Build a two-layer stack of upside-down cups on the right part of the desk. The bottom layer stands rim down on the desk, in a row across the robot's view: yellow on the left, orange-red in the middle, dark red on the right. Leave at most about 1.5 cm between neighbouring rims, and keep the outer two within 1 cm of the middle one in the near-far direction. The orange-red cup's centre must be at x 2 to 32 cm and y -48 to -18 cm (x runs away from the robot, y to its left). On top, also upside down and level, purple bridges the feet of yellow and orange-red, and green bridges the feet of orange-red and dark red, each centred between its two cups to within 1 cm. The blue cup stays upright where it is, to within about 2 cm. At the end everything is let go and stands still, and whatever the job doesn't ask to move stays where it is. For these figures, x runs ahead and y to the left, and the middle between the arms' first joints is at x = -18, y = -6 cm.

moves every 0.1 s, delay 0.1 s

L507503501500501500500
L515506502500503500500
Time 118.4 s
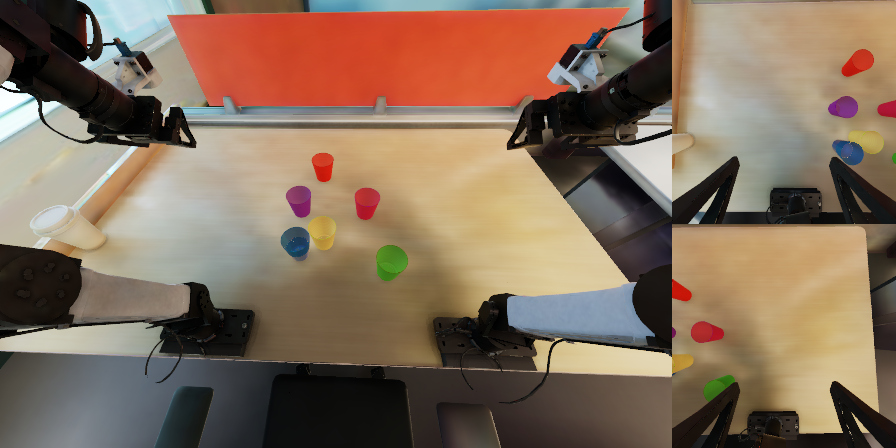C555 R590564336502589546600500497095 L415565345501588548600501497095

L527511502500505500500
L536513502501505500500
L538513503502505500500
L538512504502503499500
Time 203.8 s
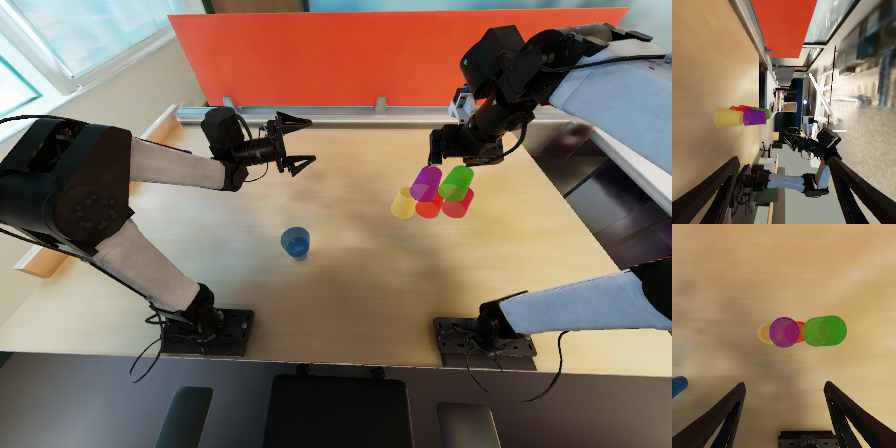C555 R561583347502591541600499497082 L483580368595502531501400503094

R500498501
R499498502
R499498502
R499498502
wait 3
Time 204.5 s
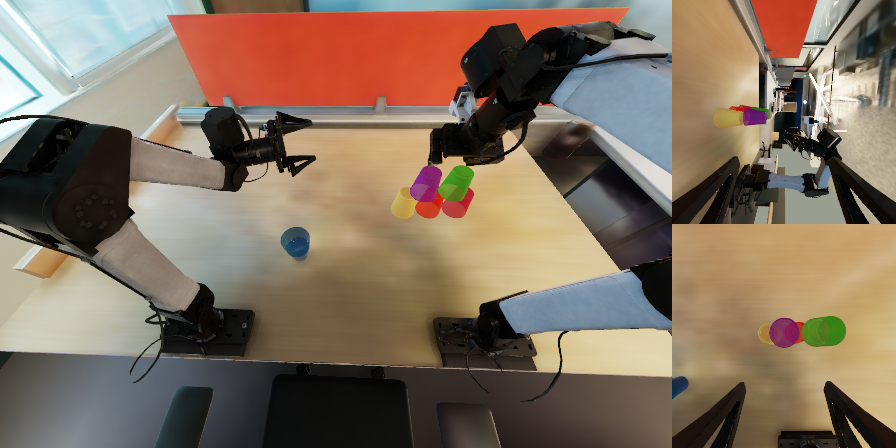C555 R560582347502591541600499497082 L483580368595502531501400503094

hold
hold
hold
hold
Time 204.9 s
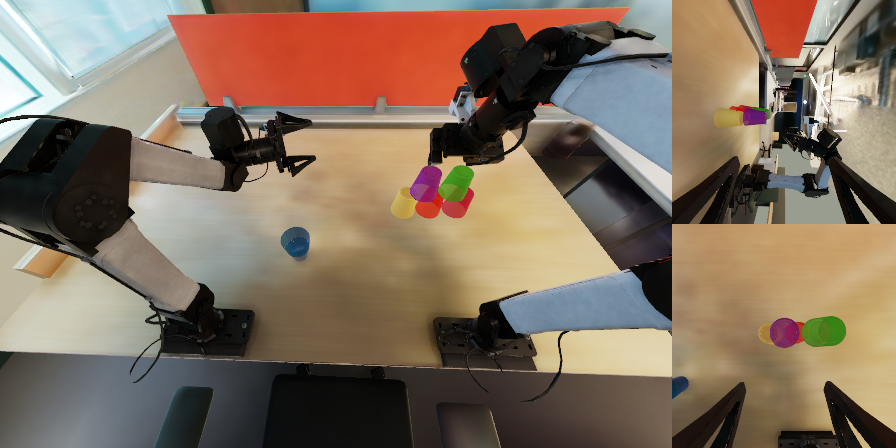C555 R560582347502591541600499497082 L483580368595502531501400503094

hold
hold
hold
hold
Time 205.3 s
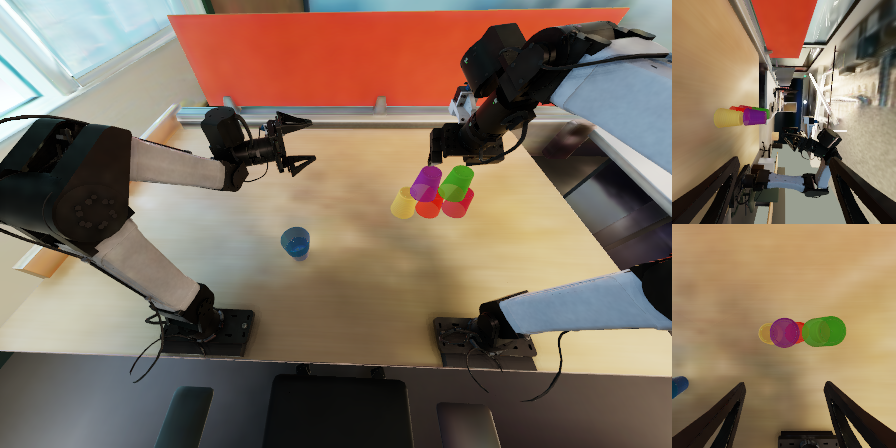C555 R560582347502591541600499497082 L483580368595502531501400503094

hold
hold
hold
hold
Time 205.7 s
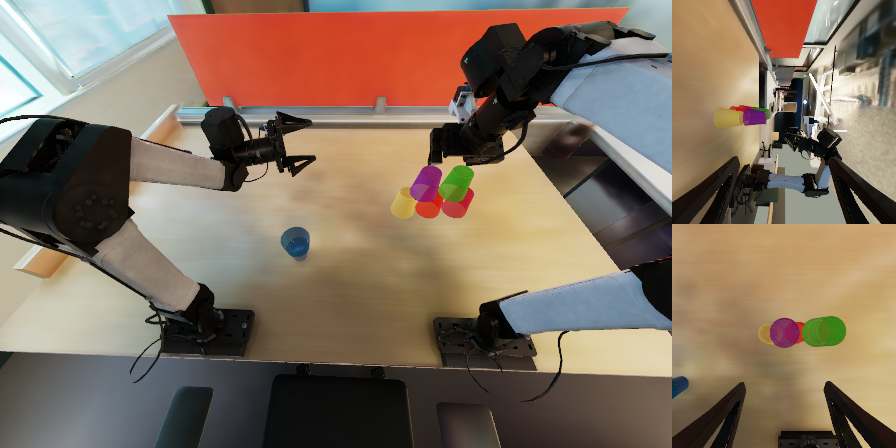C555 R560582347502591541600499497082 L483580368595502531501400503094

done
